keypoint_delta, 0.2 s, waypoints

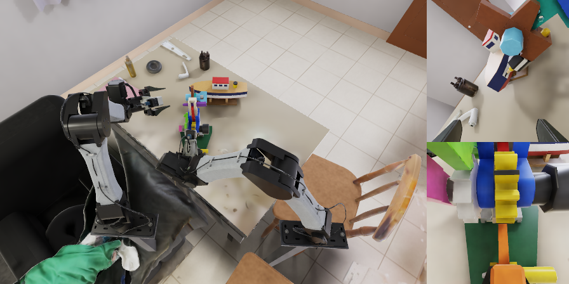R -79 799 466, 3 49 87, 100 0 -3, 18. L -199 757 679, 87 20 46, 19 72 -67, 69. Camera 857, 0 85 53, 100 1 0

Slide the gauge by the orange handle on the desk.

R520497501515504497479504498 L500501499501501500498494505
